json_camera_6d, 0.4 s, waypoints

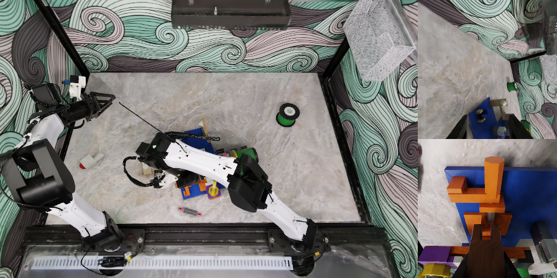R -52 129 843, 34 37 87, -30 -83 47, 30. L -344 -134 850, 69 -40 60, 53 -27 -80, 44. Camera 890, 1 -48 -88
{"right": {"position": [-0.052, 0.129, 0.843], "rotation": [-0.893, 0.416, 0.173, -0.296, -0.831, 0.470], "gripper": 0.030}, "left": {"position": [-0.344, -0.134, 0.850], "rotation": [-0.482, -0.876, -0.022, 0.535, -0.275, -0.799], "gripper": 0.044}}

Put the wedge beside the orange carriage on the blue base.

{"right": {"position": [-0.057, 0.128, 0.846], "rotation": [-0.902, 0.400, 0.162, -0.290, -0.841, 0.457], "gripper": 0.000}, "left": {"position": [-0.344, -0.134, 0.850], "rotation": [-0.488, -0.872, -0.022, 0.531, -0.277, -0.801], "gripper": 0.045}}
